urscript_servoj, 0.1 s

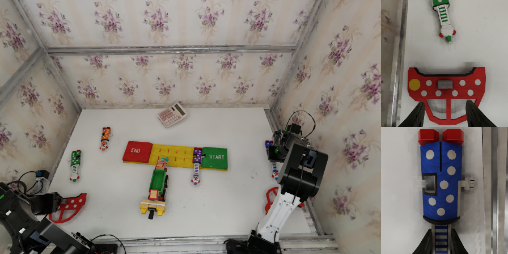R joints -27 118 79 -38 -6 -20, 393 -483 16, 27 -2 -96, -11 -99 -1, 22. L joints 59 62 41 -51 23 52, 169 455 100, 50 3 -87, 4 -100 -1, 52. Camera -126 -59 878, 65 -2 -76, -2 -100 1
servoj([-0.4691, 2.0517, 1.3831, -0.6604, -0.0971, -0.3498]) # right
rq_move(196) # right
servoj([1.0219, 1.0837, 0.7234, -0.8942, 0.4093, 0.9007]) # left
rq_move(115) # left

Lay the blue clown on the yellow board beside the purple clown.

servoj([-0.4562, 2.0176, 1.4412, -0.7659, -0.0813, -0.3491]) # right
rq_move(255) # right
rq_move(113) # left
